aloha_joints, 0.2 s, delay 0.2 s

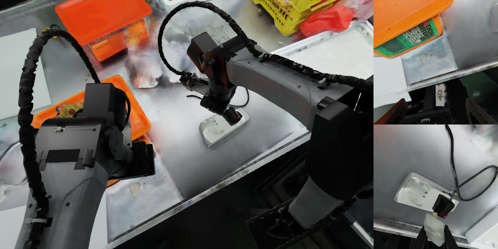R joints 10 110 82 -59 8 -27, 363 -171 152, 7 -13 -99, 59 -79 14, 22. L joints -21 90 79 -76 1 -6, 265 106 240, 4 -3 -100, -25 -97 2, 76. Camera 137 26 729, 33 -14 -93, -39 -92 0
[-0.367, 1.573, 1.377, -1.324, 0.010, -0.113, 0.82, 0.168, 1.916, 1.427, -1.037, 0.137, -0.476, 0.24]

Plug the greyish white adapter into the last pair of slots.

[-0.363, 1.558, 1.365, -1.306, -0.005, -0.103, 0.82, 0.120, 2.115, 1.568, -1.181, 0.025, -0.183, 0.16]
